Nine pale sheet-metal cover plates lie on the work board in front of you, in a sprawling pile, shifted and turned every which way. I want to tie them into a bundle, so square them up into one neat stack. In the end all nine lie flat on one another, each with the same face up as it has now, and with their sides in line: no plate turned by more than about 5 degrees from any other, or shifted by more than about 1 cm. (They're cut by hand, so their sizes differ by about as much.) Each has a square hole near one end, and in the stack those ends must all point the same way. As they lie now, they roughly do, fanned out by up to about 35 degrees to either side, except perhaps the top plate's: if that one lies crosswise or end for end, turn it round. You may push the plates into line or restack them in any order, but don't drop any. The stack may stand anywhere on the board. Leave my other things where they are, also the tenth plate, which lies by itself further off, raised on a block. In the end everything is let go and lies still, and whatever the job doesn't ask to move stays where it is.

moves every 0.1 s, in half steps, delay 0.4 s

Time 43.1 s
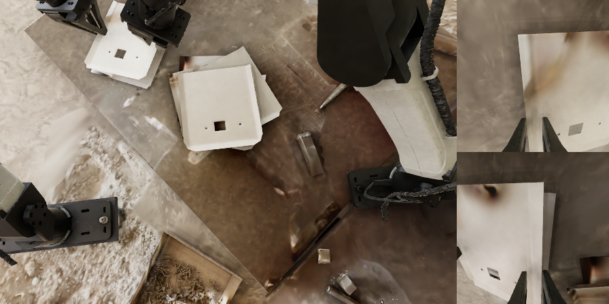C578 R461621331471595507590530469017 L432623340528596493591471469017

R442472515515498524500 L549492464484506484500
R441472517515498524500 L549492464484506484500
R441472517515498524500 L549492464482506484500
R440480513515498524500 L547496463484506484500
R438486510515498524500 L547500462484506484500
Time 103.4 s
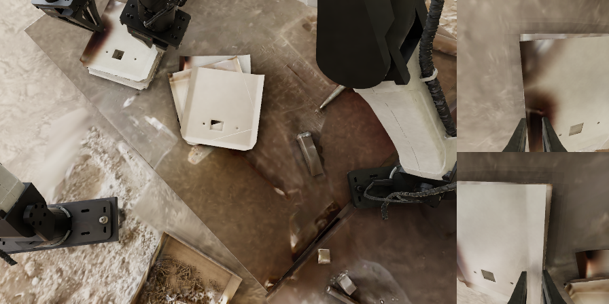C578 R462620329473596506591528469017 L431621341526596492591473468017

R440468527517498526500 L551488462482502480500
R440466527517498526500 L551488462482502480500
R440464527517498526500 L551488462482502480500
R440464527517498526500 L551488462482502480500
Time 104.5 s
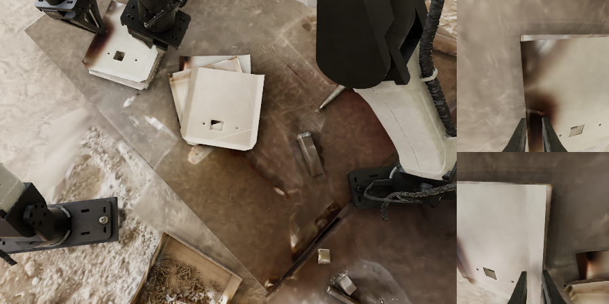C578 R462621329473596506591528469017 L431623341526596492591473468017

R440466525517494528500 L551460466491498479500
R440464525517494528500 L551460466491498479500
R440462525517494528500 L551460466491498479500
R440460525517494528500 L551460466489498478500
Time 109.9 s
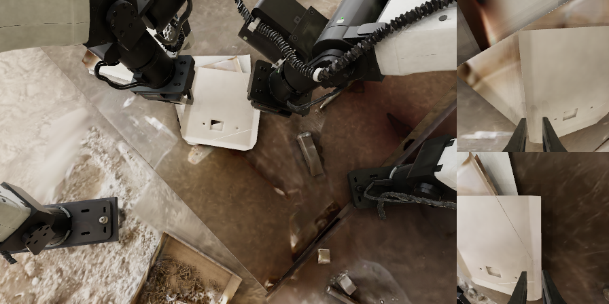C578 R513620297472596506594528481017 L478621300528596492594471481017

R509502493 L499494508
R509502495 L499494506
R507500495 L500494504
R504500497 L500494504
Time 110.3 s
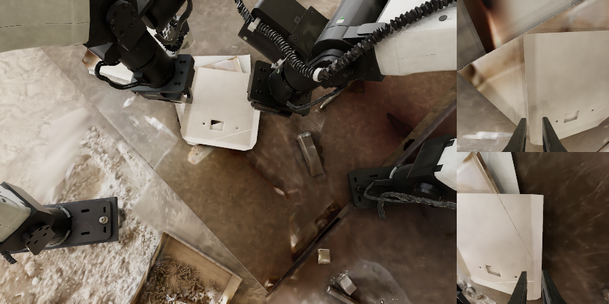C578 R512620297472596506594529483017 L478621301527596493594472483017

L500494504
L500494504
L502494502
L502494500
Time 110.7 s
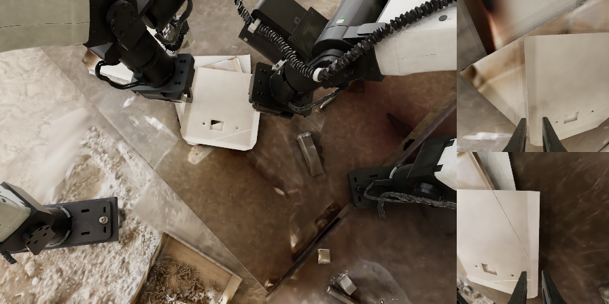C578 R513620296473596504595527484017 L478621301527596494594472483017

L502494500
L502496500
hold
hold
hold
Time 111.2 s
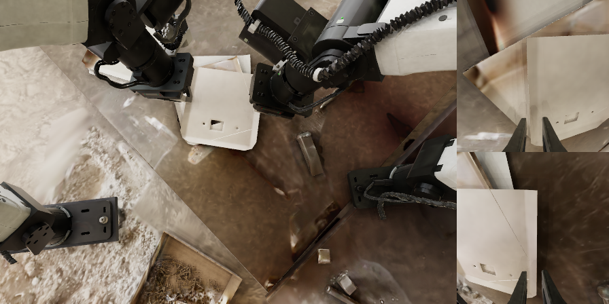C578 R514620296474596504595526484017 L477621301527596494595472483017

R500504502 L502506500
R502510502 L504512499
R502516502 L504518499502500502500
R500514502 L502518496
R493514505 L499524494
R489516509503500504500 L497530492
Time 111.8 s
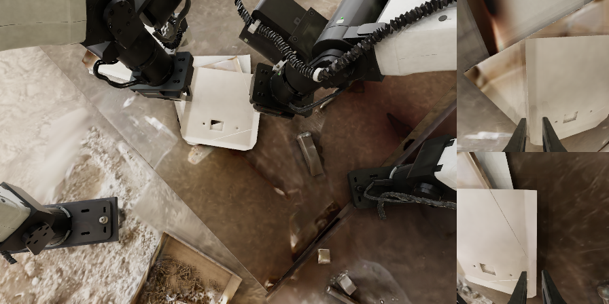C578 R514621296474597504595526484017 L478620302528596495594472483017

R489516509 L495530489496500503500
R489512507 L495528489495500505500
R489508509 L496526487493500505500
R489506509 L496524487493500505500
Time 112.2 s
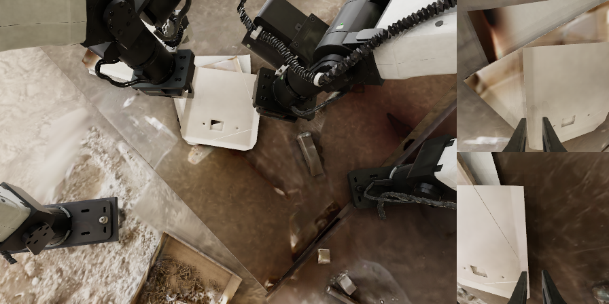C578 R515622295475597503596525484017 L478620303529596497594471483017

R489506507 L496526487493500505500
R491506507 L496524487493500505500
R493506505 L496524487493500505500
R495504505 L497520490495502505500
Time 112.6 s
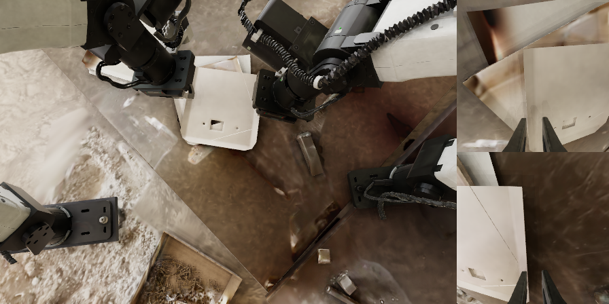C578 R515623295475597503595525484017 L478621303530596498594471483017

R498502504 L499512494
L500504496
hold
hold
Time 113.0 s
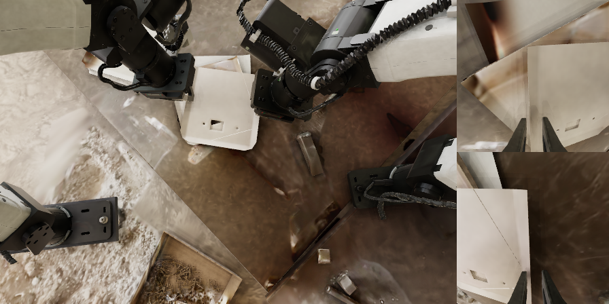C578 R514624295474596504595526484017 L478623302528596496595471484017

hold
R494498501 L506500499
R488496502 L512498498
R481496504 L519498496
R475496505 L525498495
R469492510501500508500 L532496498499502490500
R462488511506500517500 L536492500498504484500
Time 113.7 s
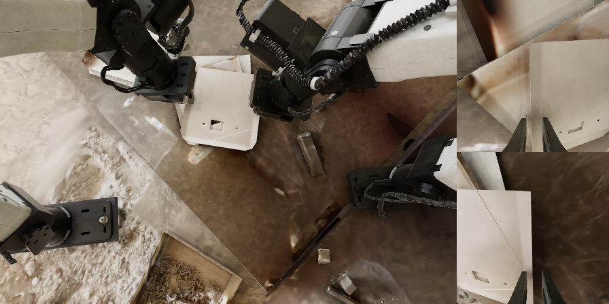C578 R514624296473596504595527484017 L478624302527596496595473484017

R445478517509498525500 L546488504499504476500
R429470521512496534500 L562482504500508468500
R431462522512496534500 L562478504500508470500
R431456522512498532500 L560472503500508470500
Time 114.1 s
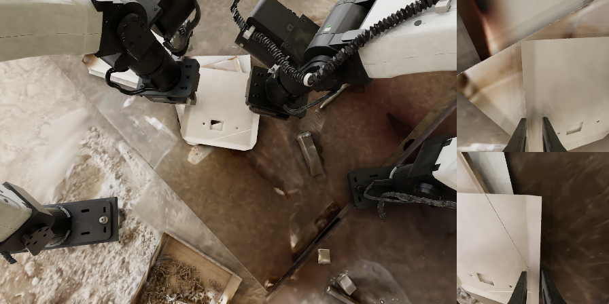C578 R512624297473596504595527484017 L479624301525597497595475483017

R433434522510498531500 L560452503500506470500
R433412520510498531500 L560430503500506470500
R431394524510498531500 L556412507500508470500
R426378525510498531500 L551396508500508470500
R417378532512498534500 L538396515500508470500
R407382539514500536500 L528398522502510468500
R385396552514502536500 L506414535502512468500
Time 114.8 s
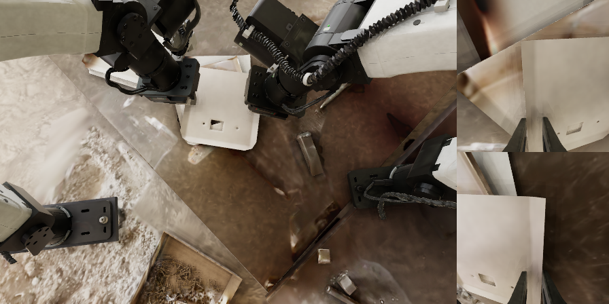C578 R512623297473596504595527484017 L479623301525597496595475483017

R393414547514502536500 L515426526502512468500
R382430554512504534500 L504440533502514468500
R380438558512506532500 L497444538502516468500
R363438568512506532500 L484448548502518470500
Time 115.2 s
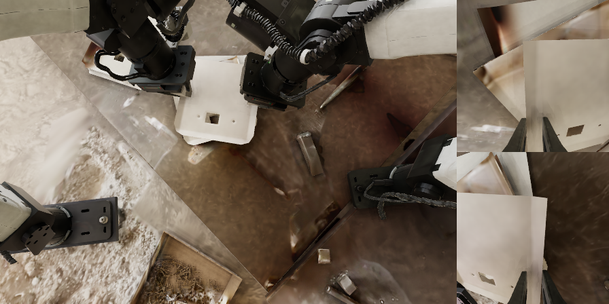C578 R509616299474596504595526484017 L477617303524597494596476484017

R358440571512508532500 L478454550500518470500
R365440568512508530500 L482462546498520469500
R363438568512508530500 L483466542496522469500
R363436568512510530500 L481466540494522469500
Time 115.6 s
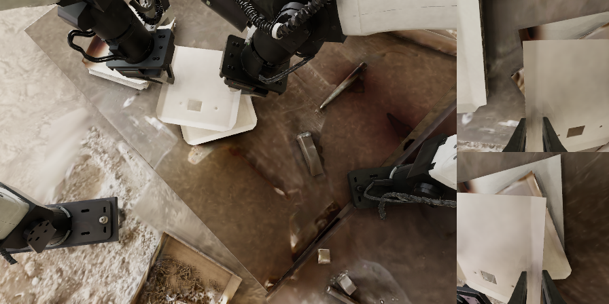C578 R500613304472596505594528482017 L468614309524597495596476483018

R361436567512510530500 L479466540494522469500
R383438552512506530500 L502466520494518469500
R383438550513506528500 L500468516492518471500
R379438551513506528500 L496468516490518470500
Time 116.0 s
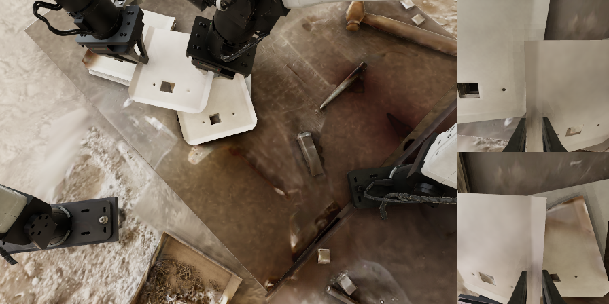C578 R488613312472596506593528478017 L456614319523597494595476480018

R363440562513508528500 L481468526488516470500
R379442549514506530500 L497470510490514470500
R385442546512506530500 L503470504487514472500
R392440543513506528500 L508470499485516472500
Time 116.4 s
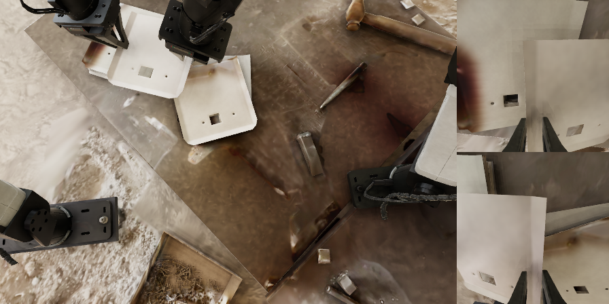C578 R478613319473596506593528475017 L446613327523597494594476475018

R385440546513506528500 L503470504485514472500
R390444543514504530500 L506474497483512472500
R411452533515502528500 L528482485483510472500
R428458527515502528500 L545488477483510474500
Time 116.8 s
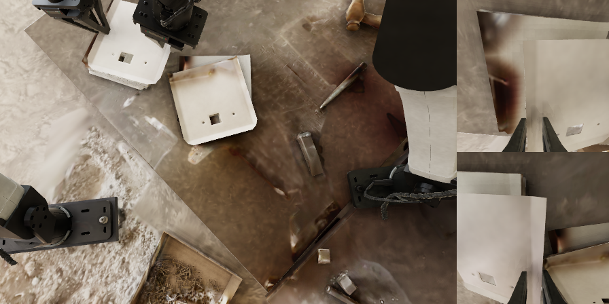C578 R469613325473596507592528471017 L437613334523597494593476472018

R437456522513500528500 L554488470483508474500
R437460522515500528500 L554488470483506474500
R437464522514500530500 L554490470485506474500
R437468522514500530500 L554492470485506474500
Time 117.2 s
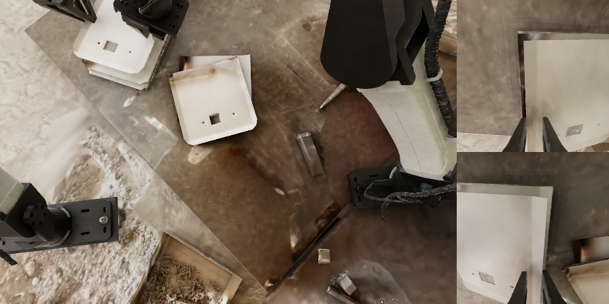C578 R462613330473596508591528469017 L431613340524597493592475469018

R437474522514500530500 L554496470487506474500
R435474522514500530500 L554500470487506474500
R435474522514500530500 L554504470487506474500
R435468522514500530500 L554500470487506474500
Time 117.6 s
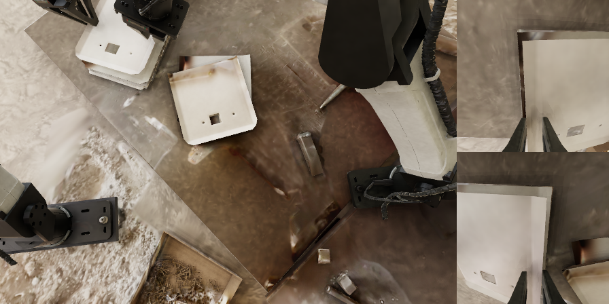C578 R462614330474596508591527469017 L431615340524597491592475469018

R435466522514500530500 L554496470487506474500
R435462522514500530500 L552494470487506474500
R435462522514500530500 L554492470487506474500
R435462522514500530500 L554492470487506474500
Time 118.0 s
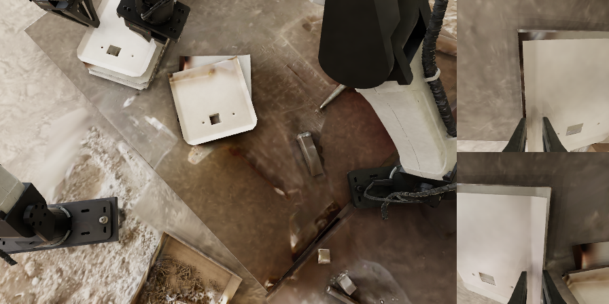C578 R462617330474596508591527469017 L431617340524597491592475469018

R437462522514500530500 L552492470487506474500
R435462522514500530500 L552492470487506474500
R435460522514500530500 L554490470487506474500
R437460522514500530500 L554490468487504474500
R437460522514500530500 L552490470487504474500
R438466525514500530500 L552496470487504474500
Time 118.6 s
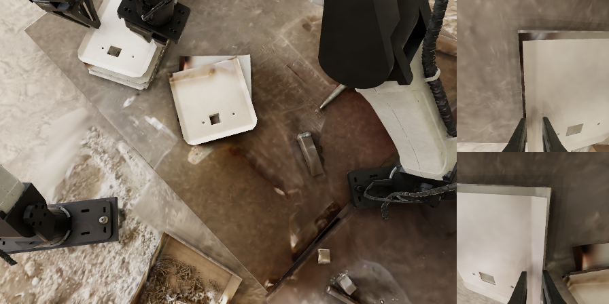C578 R462617330474596508591527469017 L431617340524597491592475469018

R438472527514498530500 L554500470487504474500
R440476529515498528500 L554504470487504474500
R440478531515498528500 L554504472487504474500
R439478533515498528500 L554502472487504474500
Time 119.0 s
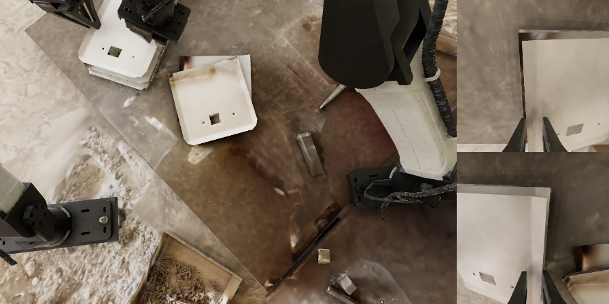C578 R462617330474596508591527469017 L431617340524597491592475469018

R439482533515498528500 L554504472487504474500
R441484533516498530500 L554504472487504474500
R441480533516498530500 L554500472487504474500
R439472533516498530500 L554494472487504474500
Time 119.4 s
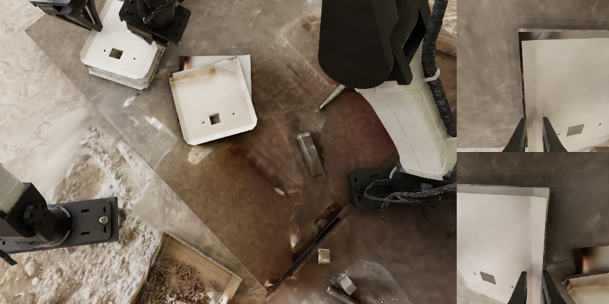C578 R462619330474596508591527469017 L431619340524597491592475469018

R439460533516498530500 L554492472487504474500
R439460533516498530500 L554492472487504474500
R439460533516498530500 L554492472487504474500
R439460533516498530500 L554492472487504474500
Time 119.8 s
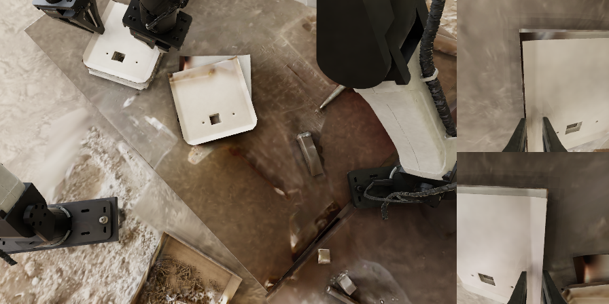C578 R462622330474596508591527469017 L431621340524597491592474469018

R439460533516498530500 L554492472487504474500
R439460533516498530500 L554492472487504474500
R465468522511500522500 L532492482490504481500
R488476513508500515500 L511492493494502487500
R510484501505500509500 L490492503497502494500
R531494490500500500500 L470492512500500500500
R530478488497500494500 L472476511500498496500
R528462489495500491500 L477464509503496494500
R532444488495498489500 L482448502501492494500
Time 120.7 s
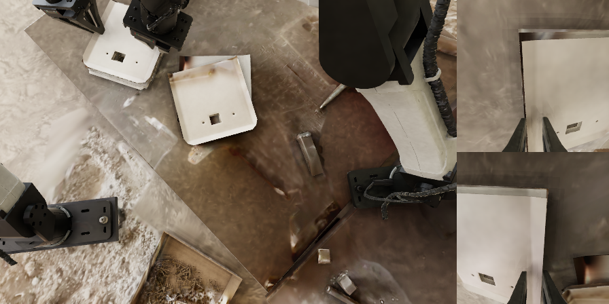C578 R462622330473596509591529469017 L431621340524597491591474468018

R530428488497498492500 L489436495499492494500
R536424486499494494500 L499430488501490494500
R542424485499490496500 L508428481502486496500
R559428477500484498500 L527436461504478497500
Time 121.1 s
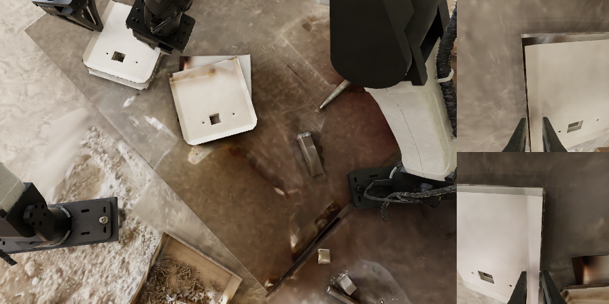C578 R463621329472595509590530470017 L430620341524597490591474467018

R574436469500478500500 L545444443504472497500
R581450468500476500500 L556456440505470495500
R572458471502472502500 L562464455509468495500
R564462474503470506500 L559468465513464496500
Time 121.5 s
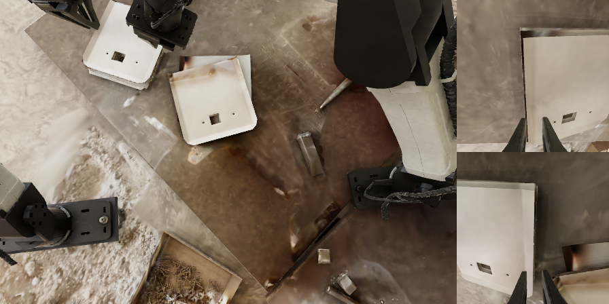C578 R466618328474596508592527472017 L430617339525596489592473470018

R560462473503470506500 L556470469513464496500
R558460473503470508500 L558468469515462494500
R558458473505470509500 L560468471515462494500
R558462471503470508500 L560470469513462494500
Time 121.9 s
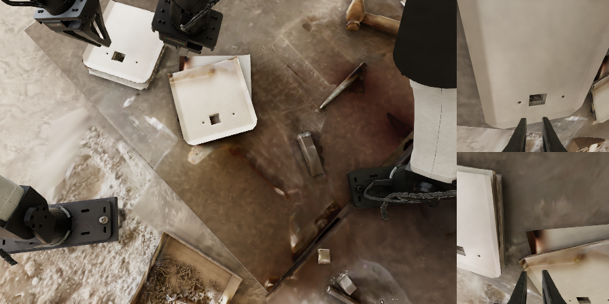C578 R478616322477597503595523481017 L440614326525596488594473480018

R558464471503470506500 L564472472513462494500
R558466471503470506500 L564474470513460494500
R558468469503470506500 L560474471513460494500
R561468467503470506500 L560472473513460496500
